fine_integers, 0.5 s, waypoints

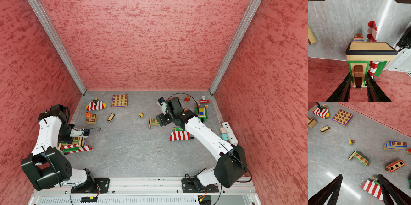R 342 -104 193, 55 33 -77, 54 -84 3, 80. L 210 433 143, -3 16 -99, -99 -17 0, 31. Camera -122 -36 893, 63 -1 -77, -1 -100 1
34215,-10409,19285,-26842,-8125,-9924,8046,20991,43277,14341,-23153,19595,1849,3111

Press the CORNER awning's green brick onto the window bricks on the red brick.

34204,-10384,19279,-26847,-8131,-9905,8146,20966,43487,14375,-23191,19525,1842,1776
